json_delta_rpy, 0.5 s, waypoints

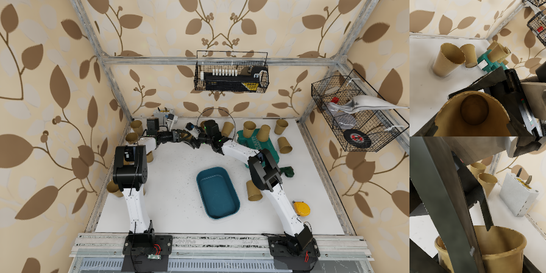R 503 172 117, 39 86 -33, 92 -35 18, 64. L 502 175 137, 40 -87 -28, -59 -48 65, 68. Camera -118 63 883, 63 1 -78, 1 -100 0

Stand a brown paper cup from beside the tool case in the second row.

{"right": {"position": {"x": 1.0, "y": -0.8, "z": -0.2}, "rotation": {"roll": -0.2, "pitch": -0.2, "yaw": -0.2}, "grip": 0.87}, "left": {"position": {"x": 1.5, "y": -1.9, "z": -4.3}, "rotation": {"roll": -0.5, "pitch": -0.5, "yaw": -0.5}, "grip": 0.64}}
